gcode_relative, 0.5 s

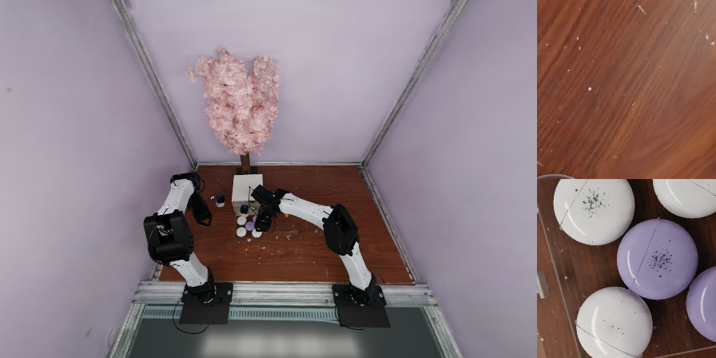R 269 105 80, -3 36 -93, 98 -19 -10, 54. L 265 349 127, -15 -10 -98, -80 -57 18, 54. Camera -116 50 876, 64 2 -77, 1 -100 -1

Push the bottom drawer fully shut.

T1 G91 G1 X12.2 Y-31.1 Z12.3 A2.8 B-4.4 C-11.9 S52.6
T2 G91 G1 X-24.9 Y-48.1 Z-8.6 A-1.2 B-8.4 C9.7 S54.1
